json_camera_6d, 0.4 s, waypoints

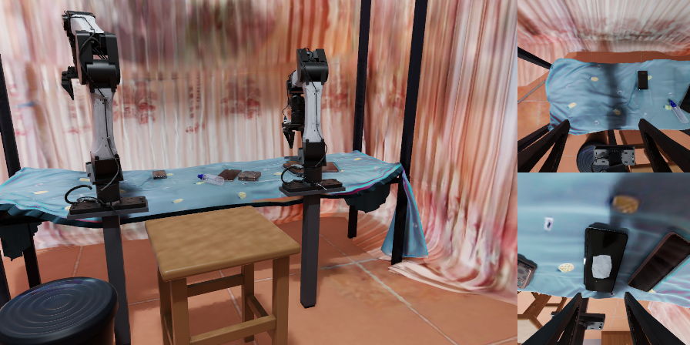R 161 -113 1502, 1 98 21, 91 -10 40, 59. L -562 -254 1207, -18 74 65, 94 -6 32, 95. Camera 367, 0 -97 -25
{"right": {"position": [0.161, -0.113, 1.502], "rotation": [-0.409, -0.190, 0.892, 0.912, -0.097, 0.398], "gripper": 0.059}, "left": {"position": [-0.562, -0.254, 1.207], "rotation": [-0.279, -0.675, 0.683, 0.944, -0.063, 0.323], "gripper": 0.095}}

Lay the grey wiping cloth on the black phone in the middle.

{"right": {"position": [0.159, -0.122, 1.495], "rotation": [-0.409, -0.185, 0.893, 0.912, -0.093, 0.399], "gripper": 0.060}, "left": {"position": [-0.562, -0.254, 1.207], "rotation": [-0.279, -0.675, 0.683, 0.944, -0.063, 0.323], "gripper": 0.095}}
